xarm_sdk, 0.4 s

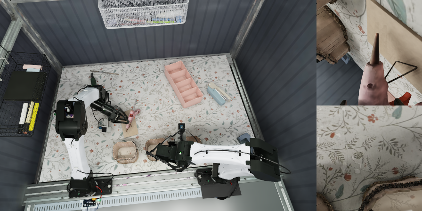R 154 -134 82, 56 -11 -82, -17 -98 2, 7. L 306 123 62, -40 -79 -47, 66 10 -74, 45. Camera -83 -29 936, 47 -2 -88, -9 -100 -2
right.set_servo_cartesian([154.3, -134.1, 82.4, 178.7, -35.1, -9.2])
right.set_gripper_position(66)
left.set_servo_cartesian([306.3, 122.7, 61.9, -122.3, 28.7, 135.9])
left.set_gripper_position(409)

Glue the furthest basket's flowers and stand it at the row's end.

right.set_servo_cartesian([152.1, -135.7, 79.6, 178.1, -34.2, -9.0])
right.set_gripper_position(0)
left.set_servo_cartesian([317.1, 151.4, 74.3, -122.6, 28.0, 134.7])
left.set_gripper_position(419)
